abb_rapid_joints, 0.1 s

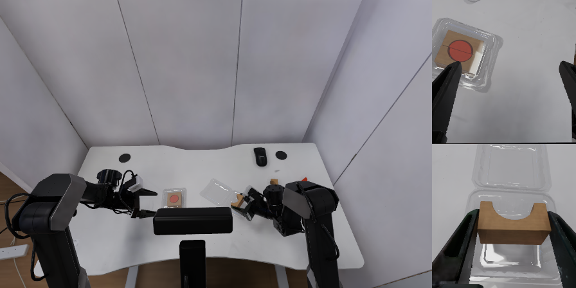R joints 17 127 -27 -70 30 -26, 364 -127 65, 51 71 -49, 82 -57 4, 60. L joints 1 112 -50 4 -59 56, 324 190 133, 16 -85 -50, -92 -31 23, 88. Camera -46 -36 891, 66 0 -75, 0 -100 0
T_ROB_R: MoveAbsJ [16.8,126.6,-26.9,-69.5,30.2,-26.1], vmax, fine, tool0;
T_ROB_R: g_MoveTo 59.9;
T_ROB_L: MoveAbsJ [0.7,112.1,-49.7,4.4,-58.7,55.5], vmax, fine, tool0;
T_ROB_L: g_MoveTo 87.8;

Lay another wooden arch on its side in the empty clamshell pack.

T_ROB_R: MoveAbsJ [16.4,129.1,-24.1,-75.6,28.9,-24.3], vmax, fine, tool0;
T_ROB_R: g_MoveTo 53.3;
T_ROB_L: g_MoveTo 88.3;
